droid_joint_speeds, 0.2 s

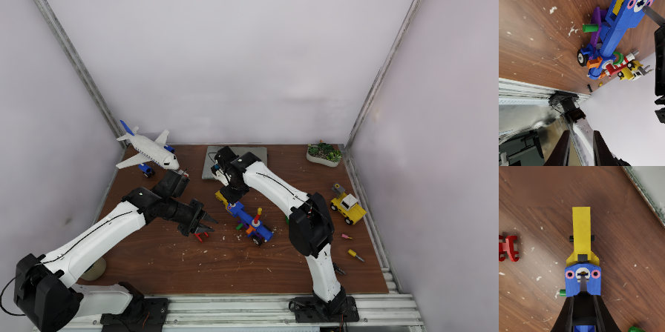R joints 40 119 110 -67 -3 -6, 346 -1 141, 17 19 -97, 73 -68 0, 20. L joints -32 76 64 -51 37 -92, 207 58 198, 0 -71 -71, 79 -43 44, 24. Camera -120 -53 896, 63 -1 -78, -1 -100 1

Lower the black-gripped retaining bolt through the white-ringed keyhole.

[0.00, 0.00, 0.01, 0.00, 0.00, 0.00, 0.95, 0.00, 0.00, 0.00, 0.00, 0.00, 0.00, 0.74]
